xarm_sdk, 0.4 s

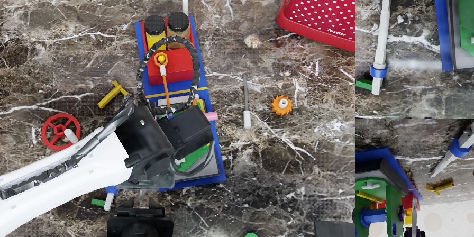R 117 67 128, 68 6 -73, 2 99 10, 31. L 171 67 123, 8 11 -99, -2 -99 -11, 11. Camera 1 -2 853, 36 1 -93, 0 -100 -1
right.set_servo_cartesian([116.5, 67.0, 127.5, 171.9, 42.6, 173.5])
right.set_gripper_position(275)
left.set_servo_cartesian([170.8, 67.2, 123.5, -173.4, -4.2, -1.7])
left.set_gripper_position(100)

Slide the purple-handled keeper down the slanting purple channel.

right.set_servo_cartesian([147.4, 62.2, 143.7, 157.8, 35.1, 158.4])
right.set_gripper_position(277)
left.set_servo_cartesian([237.6, 76.0, 137.2, -174.3, -2.6, -1.3])
left.set_gripper_position(0)
